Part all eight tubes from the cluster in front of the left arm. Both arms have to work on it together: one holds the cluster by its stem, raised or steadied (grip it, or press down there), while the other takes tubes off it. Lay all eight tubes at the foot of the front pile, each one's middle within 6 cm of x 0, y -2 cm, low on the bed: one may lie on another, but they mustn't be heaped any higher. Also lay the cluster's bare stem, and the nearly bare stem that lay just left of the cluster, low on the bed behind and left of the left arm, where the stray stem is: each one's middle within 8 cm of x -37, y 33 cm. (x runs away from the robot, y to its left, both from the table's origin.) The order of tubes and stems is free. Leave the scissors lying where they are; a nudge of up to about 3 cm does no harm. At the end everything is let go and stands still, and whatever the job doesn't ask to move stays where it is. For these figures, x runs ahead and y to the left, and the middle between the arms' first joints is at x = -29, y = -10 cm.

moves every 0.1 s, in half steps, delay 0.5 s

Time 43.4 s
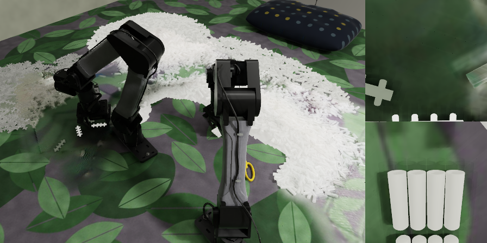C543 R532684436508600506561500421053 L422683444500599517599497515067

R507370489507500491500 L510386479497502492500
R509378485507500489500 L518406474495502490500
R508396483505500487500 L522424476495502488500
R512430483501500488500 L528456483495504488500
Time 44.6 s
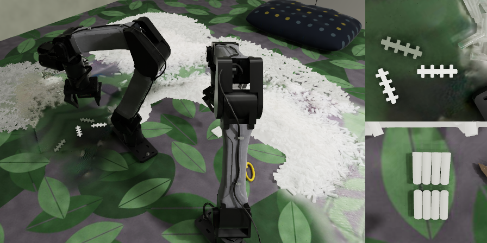C543 R531664437509599509563501422053 L418658443498598517599500515067

R514464497505502491500 L508486497
R514464497505502491500 L508486497
R514464499505502491500 L508486497
R514464497505502491500 L508486495
R514464499505502491500 L506488497
R514464499505502491500 L504494498
R514464499505502491500 L504496498
R514464499505502491500 L502496498
R514464499505502491500 L504496498
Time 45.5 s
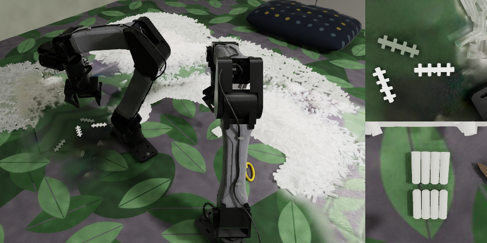C543 R531664437509599509563501422053 L419657442499599517599499515067

R512466499505502491500 L502496498
R510474499503502494500 L502496498
R506486497 L502496498
R504498498 L502496498
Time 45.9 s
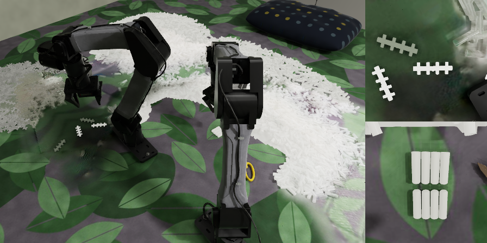C543 R531664437509599508563501422053 L419657442499599517599499514067

L502496498
L502496498
L502496498
hold
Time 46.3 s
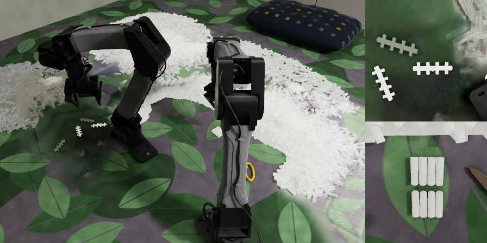C543 R533660437512599511563501422053 L419657442499599517599499514067

hold
hold
hold
hold
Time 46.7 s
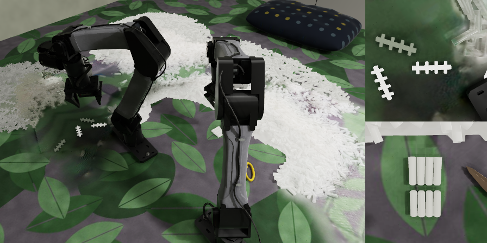C543 R533660436512599510562500422053 L419657442499599517599498514067

hold
hold
hold
hold
hold
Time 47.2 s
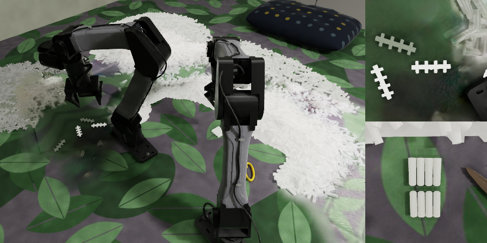C543 R533659436513599511562500422053 L420656442499599517599499514067

hold
hold
hold
hold
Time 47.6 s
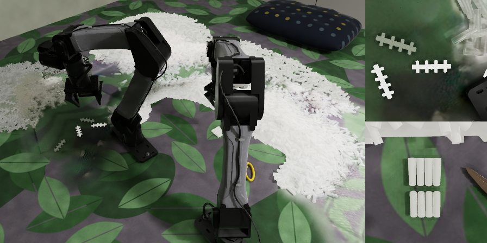C543 R533659436513599511562500422053 L420656442499599517599499514067

hold
hold
hold
hold
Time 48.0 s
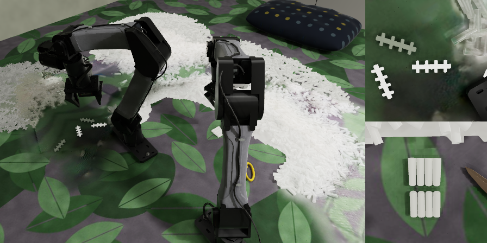C543 R533659436513599511562500422053 L420656442499599517599499514067

done
